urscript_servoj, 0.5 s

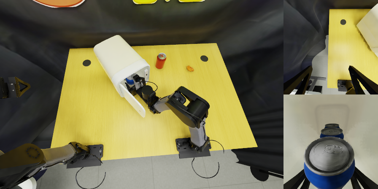R joints 43 125 50 66 9 1, 404 32 64, 82 55 -18, 55 -83 -1, 80. L joints 40 89 111 -89 18 36, 272 474 311, 48 2 -88, 2 -100 -2, 92. Camera 58 7 717, 35 -5 -94, -7 -100 3
servoj([0.7449, 2.1857, 0.8742, 1.1451, 0.1507, 0.0211]) # right
rq_move(34) # right
servoj([0.6934, 1.5473, 1.9455, -1.5453, 0.3108, 0.6209]) # left
rq_move(0) # left

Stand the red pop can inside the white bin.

servoj([0.7594, 1.9178, 0.6874, 0.9703, 0.1555, 0.0290]) # right
